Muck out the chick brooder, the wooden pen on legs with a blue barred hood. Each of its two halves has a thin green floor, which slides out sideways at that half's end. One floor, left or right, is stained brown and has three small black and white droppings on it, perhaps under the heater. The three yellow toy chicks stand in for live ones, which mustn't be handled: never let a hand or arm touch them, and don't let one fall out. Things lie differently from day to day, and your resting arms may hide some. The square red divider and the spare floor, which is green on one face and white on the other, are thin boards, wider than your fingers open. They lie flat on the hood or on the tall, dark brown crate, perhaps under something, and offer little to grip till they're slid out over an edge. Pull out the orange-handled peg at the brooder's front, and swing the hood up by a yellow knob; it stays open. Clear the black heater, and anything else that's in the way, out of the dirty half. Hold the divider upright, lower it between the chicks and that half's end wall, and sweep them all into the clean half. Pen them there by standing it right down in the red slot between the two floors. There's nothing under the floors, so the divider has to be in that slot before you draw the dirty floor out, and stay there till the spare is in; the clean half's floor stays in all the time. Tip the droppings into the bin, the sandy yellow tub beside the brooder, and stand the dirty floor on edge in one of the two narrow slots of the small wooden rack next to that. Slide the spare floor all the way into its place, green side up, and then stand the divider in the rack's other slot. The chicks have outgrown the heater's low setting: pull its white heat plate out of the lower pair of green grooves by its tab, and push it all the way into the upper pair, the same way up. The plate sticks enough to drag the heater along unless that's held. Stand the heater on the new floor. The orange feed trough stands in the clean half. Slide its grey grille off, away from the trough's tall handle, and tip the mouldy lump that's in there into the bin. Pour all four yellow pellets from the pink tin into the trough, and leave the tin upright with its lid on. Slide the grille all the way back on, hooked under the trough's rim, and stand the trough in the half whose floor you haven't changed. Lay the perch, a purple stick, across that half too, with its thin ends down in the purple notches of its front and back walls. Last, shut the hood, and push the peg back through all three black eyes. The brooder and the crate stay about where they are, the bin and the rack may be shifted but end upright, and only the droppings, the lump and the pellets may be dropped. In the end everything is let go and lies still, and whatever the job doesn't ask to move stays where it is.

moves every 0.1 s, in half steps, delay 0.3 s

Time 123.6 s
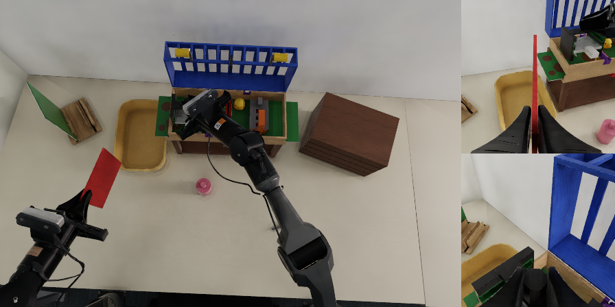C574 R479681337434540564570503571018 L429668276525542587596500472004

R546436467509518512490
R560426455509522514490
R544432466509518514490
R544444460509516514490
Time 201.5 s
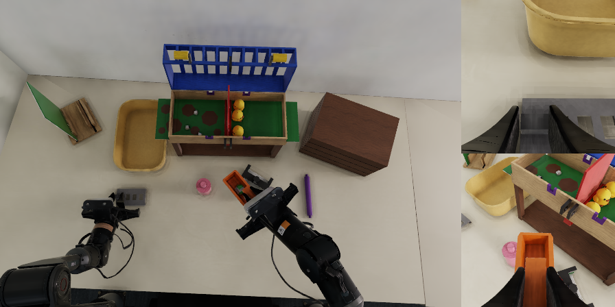C574 R519682278449563558576502565016 L421744284500564577600498502022

hold
L498500500500498504523
L498500500500498504523
L498500500500498502518
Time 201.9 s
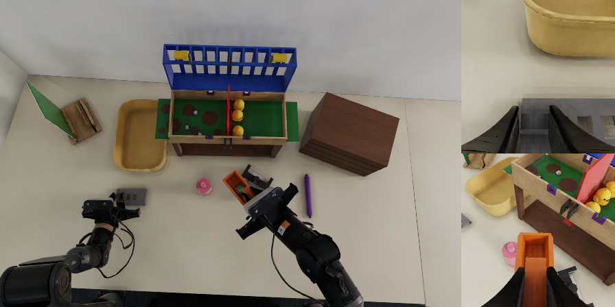C574 R519682278449563558576502565016 L421744285500564577600499501022

L500502498
hold
hold
hold
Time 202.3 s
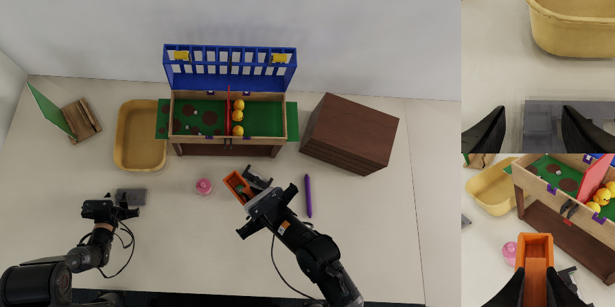C574 R519682278449563558576502565016 L420744285498564577600500503043

R470492500500494508490 L501488490
R440486501501490516490 L501478480
R416480505503486524490 L501468474
R432480508505490520490 L501476478
R435478520507494520490 L501476476
R429476528505498522490 L501474474
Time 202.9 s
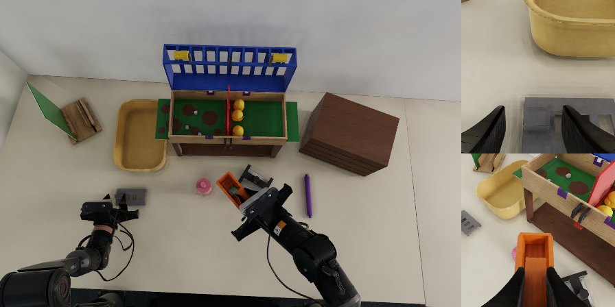C574 R513681277444562555574507567016 L420742283498563578600500503043

R420474536505500524490 L500470470
R438478529505500520490 L499478476
R440484537505504518490 L499490484
R438488547505506518490 L500498492
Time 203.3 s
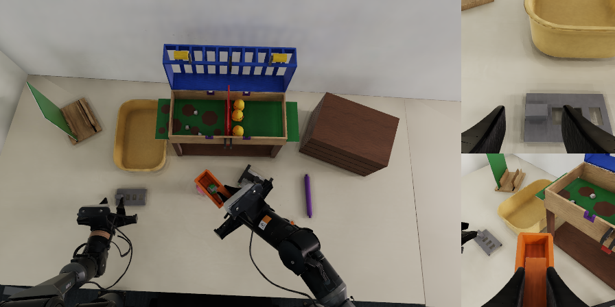C574 R499679280434553553569516570016 L420737279497563578600501503043

R431488558503508520490 L498498496
R446490545503506516490
R448498547503510514490 L470494500496490502500
R447504553503512514490 L442490503492482508500
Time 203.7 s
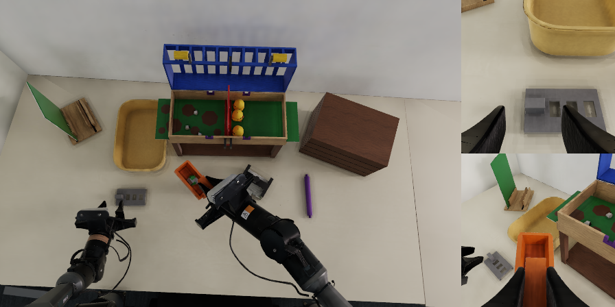C574 R490678284430547554569522569016 L421735277498563577600501502043

R439508563501516516490 L420486508493476512500
R455508551499512514490 L435484514495480510500
R455512549499514516490 L432480508494478508500
R449516549501514516490 L424474504494476506500
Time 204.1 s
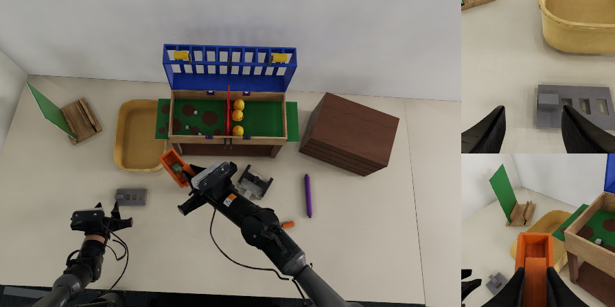C574 R481679292429542557570527567016 L416735276493566575600503508043

R441522557501516516490 L412470501492474506500
R454518545501512512490 L432474502494480504500
R454522539501512512490 L434472496494480502500
R450526541501514514490 L429466488492478500500
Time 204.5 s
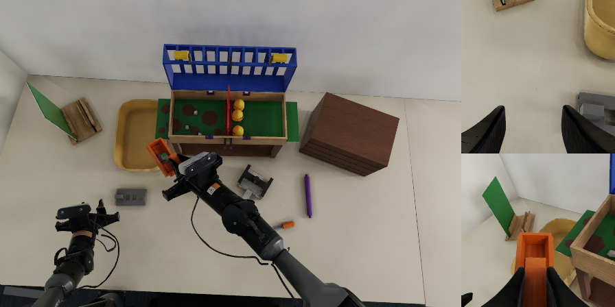C574 R472683299430538561572535560016 L404733276480568570598508520043

R442532545501516518490 L419460484492474498500
R456526534501512514490 L439466489494480498500
R456532530501512514490 L443464481494482498500
R454534531503512516490 L438460473494480498500
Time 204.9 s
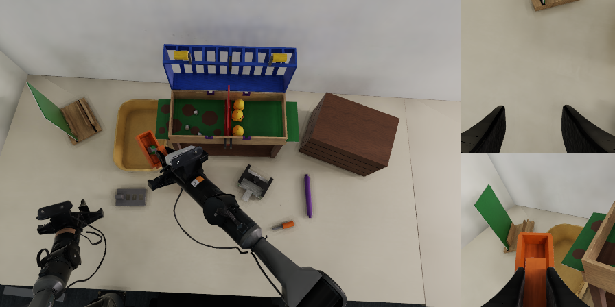C574 R463689306432535565573540555016 L393729275471571564594510531043

R446540535503514518490 L430454468494476498500
R459532528503512514490 L447462475494482500500
R463538520503512512490 L450458469494484500500
R463544520501514514490 L450452461494482498500
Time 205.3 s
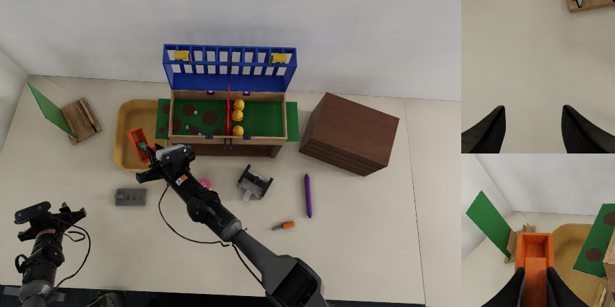C574 R454697310434531568573548548016 L383724271465574557590510542043

R459552522501518516490 L443444453494480496500
R469542518501514514490 L458456466498484496500
R477548513501516510490 L470450466500488494500
R481554513500518508490 L476438463502490492500
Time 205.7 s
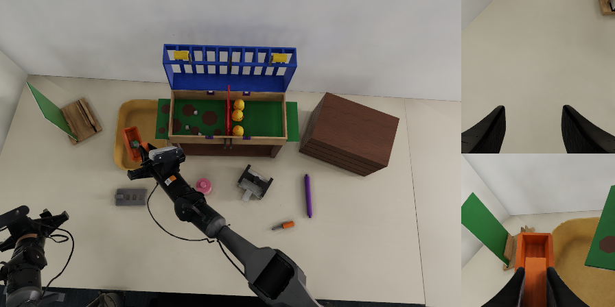C574 R447706313437528572573553543016 L374718265460577550585511551043

R483562515500520508490 L474426457504490492500
R491548513500516506490 L482440469504494494500
R496524508502510502490 L497434486512504495500
R500498506504504500490 L508422500518514497500
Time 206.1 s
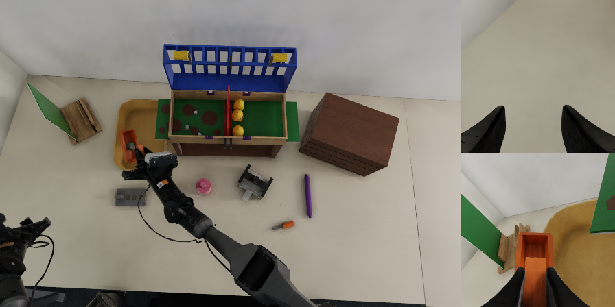C574 R442718314441526577573559536016 L369710258459579545581509558043

R500482506506502500490 L514408507524520499500
R502480506506502502490 L519402519526524503500
R502482506506502502490 L519410527526526507500
R502484506506502502490 L519422527525524509500
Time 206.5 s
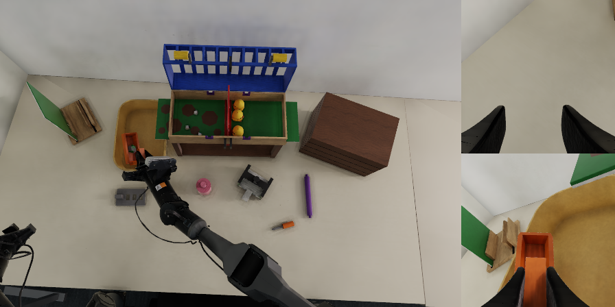C574 R440725314445527579574560531016 L368700254462578550582503557043

R502484504 L513444521518518507500
R500488504 L511450519516514507500
R500492502 L509454518515512509500
R500494500 L509454516515512509500
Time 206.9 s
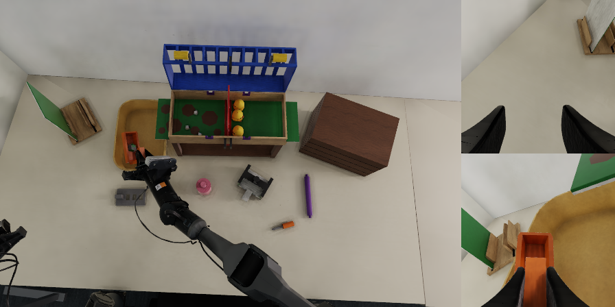C574 R441724315445526580574560531016 L370687258468569565589497546043

L509456514513510509500
L507462514510510507500
L507464512510508507500
L507466512510508507500
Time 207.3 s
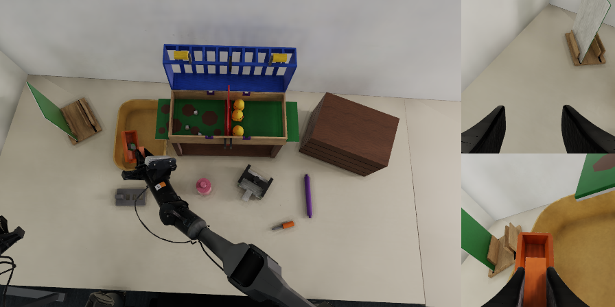C574 R441723315445525580573560532016 L371683259469564570591498542043

L507466512510508507500
L505468510508508506500
L504472508506506504500
L502478506506504504500
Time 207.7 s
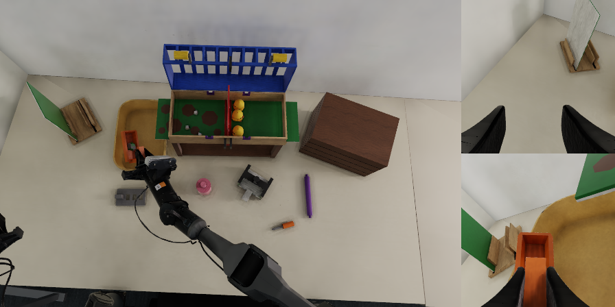C574 R441723315445525580573560532016 L372680261470560574592499539043

L502482506504502502500
L502484506
L502486506
L500486504
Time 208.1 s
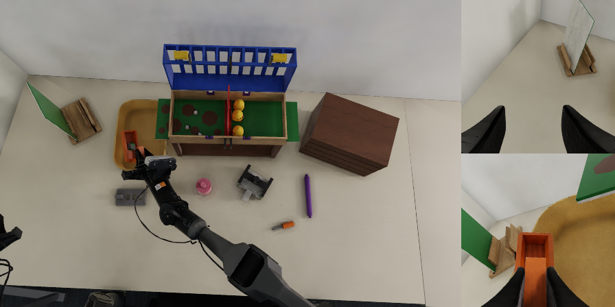C574 R441722315445525580573560532016 L372678261470559575593499537043

L502488504
L502492504
L502496502
hold
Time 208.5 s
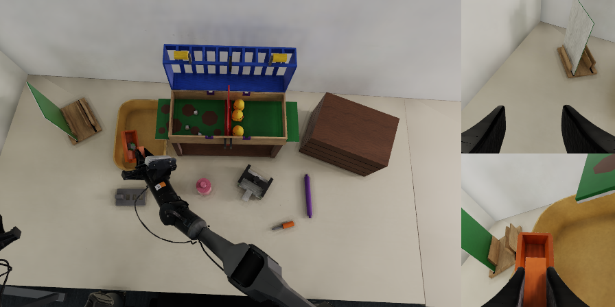C574 R441723315445525580573560532016 L372677261470558575593500537043

hold
hold
hold
R500500502493502510490
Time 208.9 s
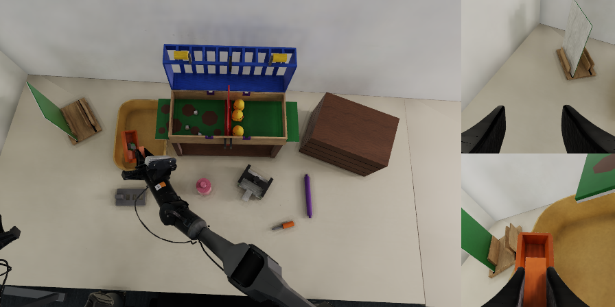C574 R441723315445525580573560532016 L372676261470558576593500537043

R500500500485506521490
R500500500480508529490
R500500502478508531490
R500500500478510533490
R498498500476510535490
R498498500463514556490
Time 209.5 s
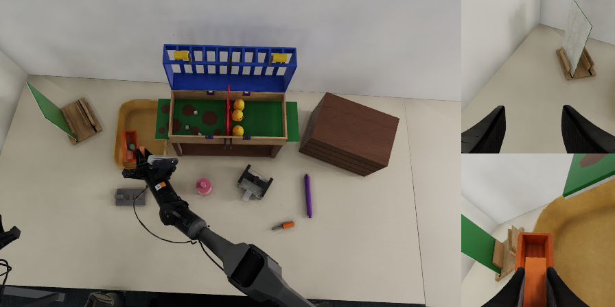C574 R441723315445525580568569525016 L372676261470558576593500537043

R498498500448520579490
R498498500437526596490
R498498500435526600490
R498496500435526600490
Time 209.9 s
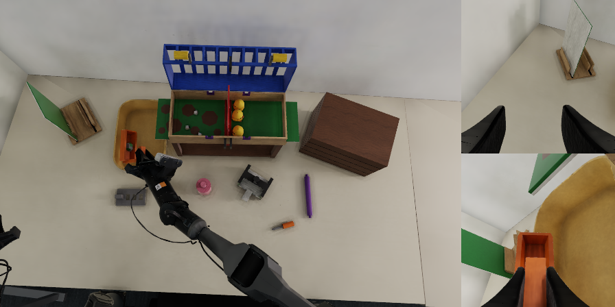C574 R441723315446525580551586508016 L372676261470558576593500537043

R498496500433526602490
R498496500435526600490
R498496500435526600490
R498496500435526600490
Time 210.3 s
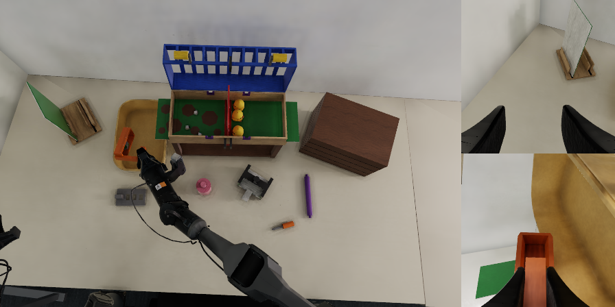C574 R440723314446524581498595470016 L372676261470558576593500537043

R498496500433526602490
R498496500456518569490
R498496500476510537490
R498498502493502512490
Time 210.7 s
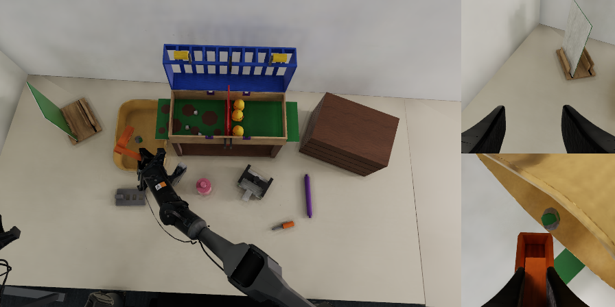C574 R440722314447524581445563446016 L372676261470558576593500537043

hold
hold
hold
R498498500517492473490
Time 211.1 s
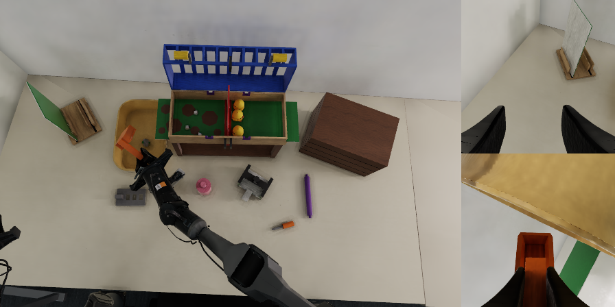C574 R440721314447524582429541442016 L372676261470558576593500537043

R498498502535486446490
R498498500548480425490
R498498500554478419490
R498502500554478417490
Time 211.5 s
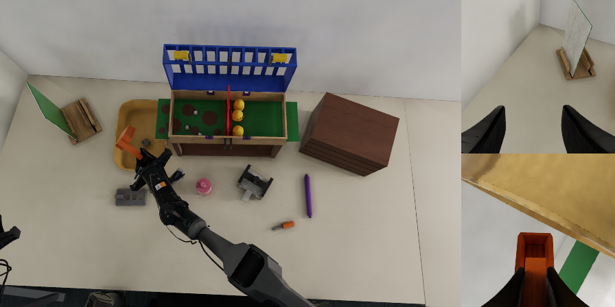C574 R439721314447524582433548443016 L372676261470558576593500537043

R498502500553478415490
R498502500555476413490
R498504498555476415490
R498504498555476415490
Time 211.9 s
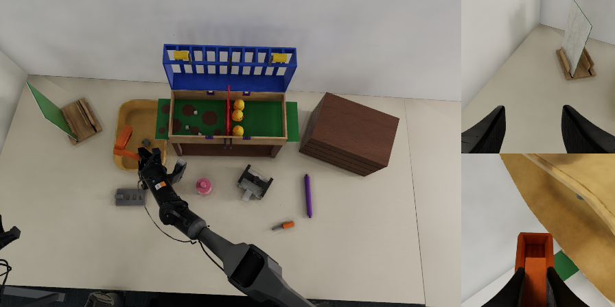C574 R440721315447523581470585456016 L372676261470558576593500537043

R498506498555476413490
R500506498555476413490
R500506498555476413490
R500508498537484440490
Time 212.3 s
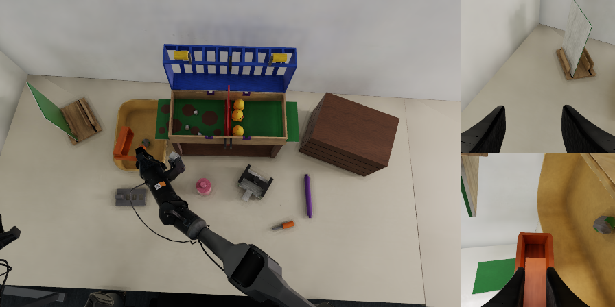C574 R440721315446523581517597484016 L372676261470558576593500537043

R500508498520490465490
R500508498507496486490
R500510498502498492490
R500508498
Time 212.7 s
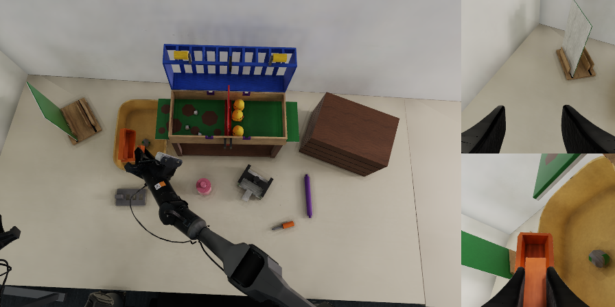C574 R440721315445524580554583512016 L372676261470558576593500537043

R500508498
R500508498
R500506498
R500506498
